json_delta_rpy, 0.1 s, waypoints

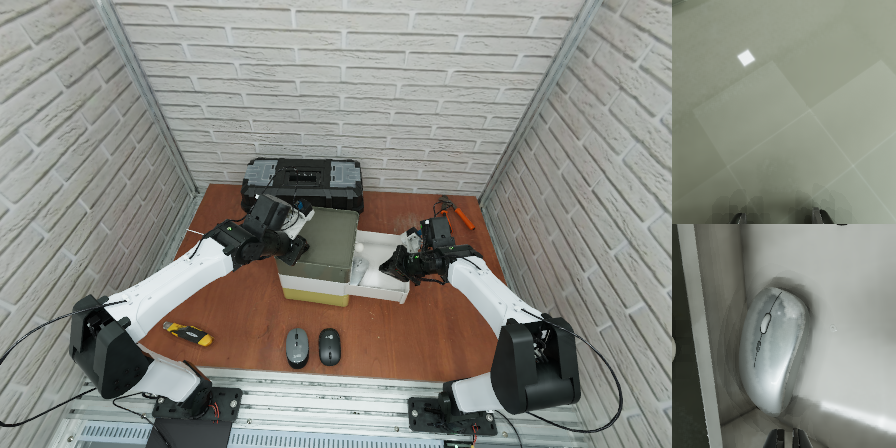R 316 -147 153, 29 64 -71, -13 -71 -69, 3. L 335 81 223, 54 -39 -75, -58 -82 0, 31. Camera -123 -25 859, 64 2 -77, 4 -100 1

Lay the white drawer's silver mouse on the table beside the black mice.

{"right": {"position": {"x": 7.0, "y": 19.8, "z": 27.5}, "rotation": {"roll": 5.4, "pitch": -7.8, "yaw": 5.9}, "grip": 0.02}, "left": {"position": {"x": -7.5, "y": 5.8, "z": -17.6}, "rotation": {"roll": 2.2, "pitch": 3.7, "yaw": 0.4}, "grip": 0.33}}
